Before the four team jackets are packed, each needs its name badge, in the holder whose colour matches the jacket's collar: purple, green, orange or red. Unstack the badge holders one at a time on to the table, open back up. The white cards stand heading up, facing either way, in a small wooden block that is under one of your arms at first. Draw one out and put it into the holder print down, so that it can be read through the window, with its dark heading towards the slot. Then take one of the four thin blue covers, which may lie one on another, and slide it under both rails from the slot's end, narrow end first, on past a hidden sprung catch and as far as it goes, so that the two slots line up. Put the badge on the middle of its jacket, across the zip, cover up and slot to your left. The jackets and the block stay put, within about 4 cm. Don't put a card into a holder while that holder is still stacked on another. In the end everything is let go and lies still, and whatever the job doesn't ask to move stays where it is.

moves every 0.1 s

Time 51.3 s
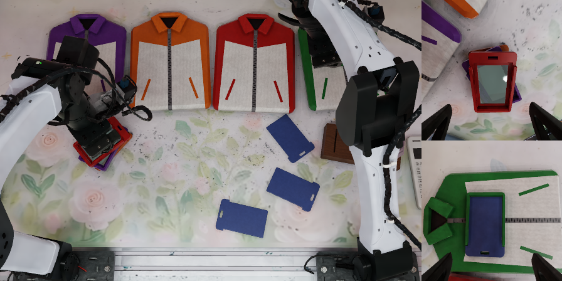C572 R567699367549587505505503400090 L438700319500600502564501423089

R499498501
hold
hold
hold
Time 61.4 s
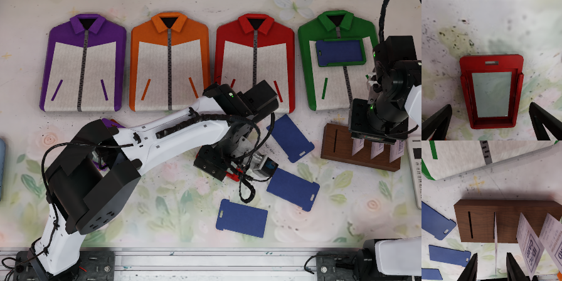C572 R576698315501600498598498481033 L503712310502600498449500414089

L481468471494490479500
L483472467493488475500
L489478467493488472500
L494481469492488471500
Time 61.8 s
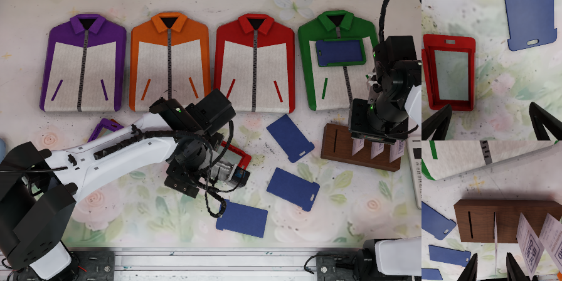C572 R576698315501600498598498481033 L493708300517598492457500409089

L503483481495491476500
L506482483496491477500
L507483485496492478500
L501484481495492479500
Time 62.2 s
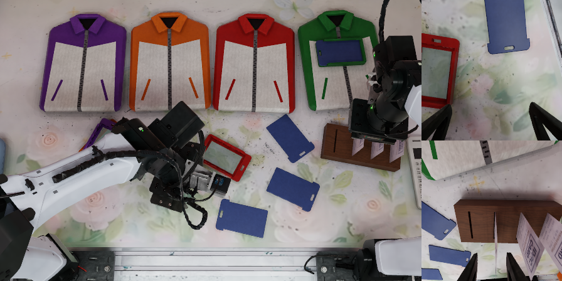C572 R576698315501600498598498481033 L488707291536593488467500406089

L504484487496494483500
L507483491498495484500
L507484492498496486500
L504486491498495487500
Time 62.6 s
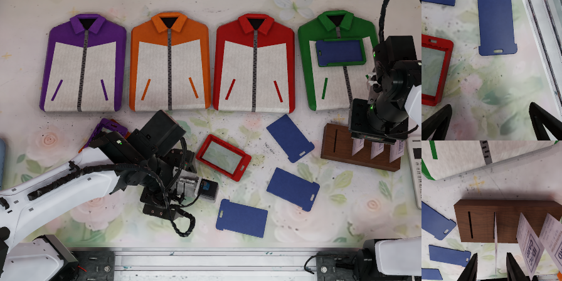C572 R576698315501600498598498481033 L486706287545588487472500404089

L504486492498496488500
L505487493498496488500
L505487494498497488500
L505487494498497489500
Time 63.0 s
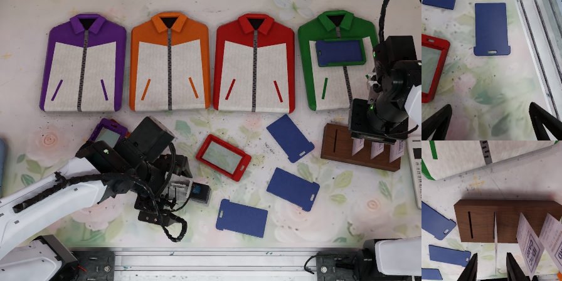C572 R576698315501600498598498481033 L484705285551585487475500403089

L505486495498497489500
L507487497499498491500
L507488499499499492500
L508488500500499493500
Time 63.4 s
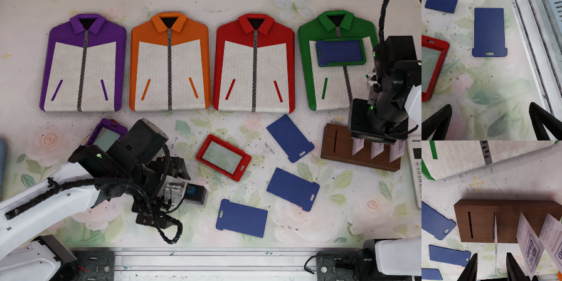C572 R576698315501600498598498481033 L484704284554583486476499403089

L508489500500499494500
L507489500500499494500
L507489500500500494500
L506491500500500495500
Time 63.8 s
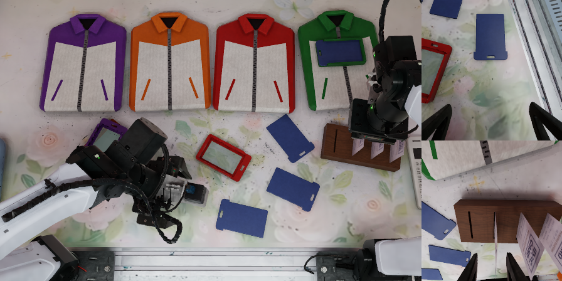C572 R576698315501600498598498481033 L485703284557581486477500403089

L505494500
L503497500
L501498500
hold
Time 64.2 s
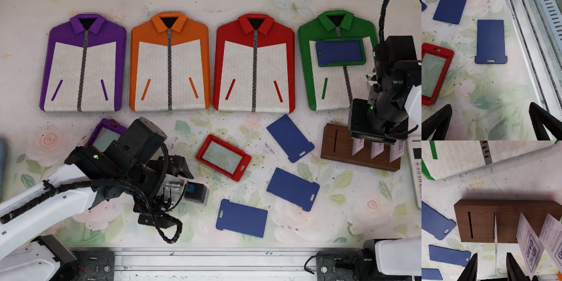C572 R576698315501600498598498481033 L486702284559580486477500403089

hold
hold
hold
R500500500500501500468
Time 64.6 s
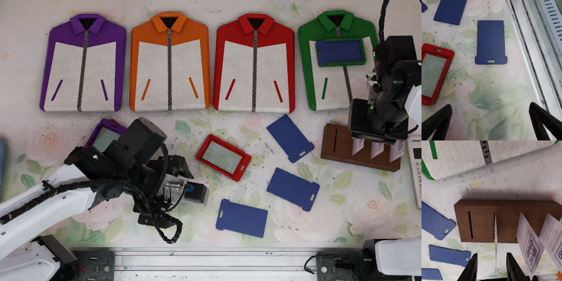C572 R576698315501600498598498481023 L486702284559580486477500403089

R500500500500501500468
R500500500500501500487
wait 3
R500496500
R500492500
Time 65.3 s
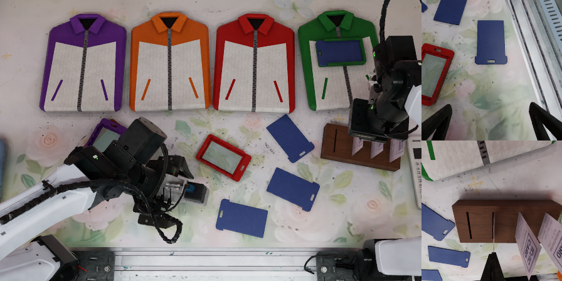C572 R576698314502600498598497480000 L486702284559580486477500403089

R500487500
R499482501
R499477502
R499474501
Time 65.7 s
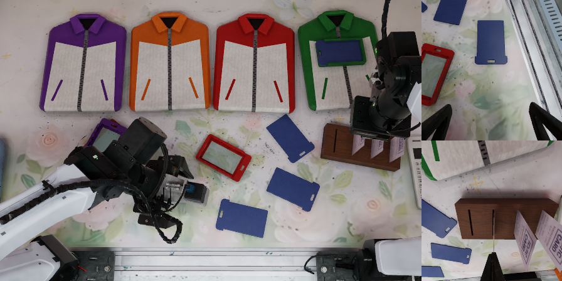C572 R576695315502600498598497480000 L486702284559580486477500403089

R500471500
R500469500
R500465500
R500462498
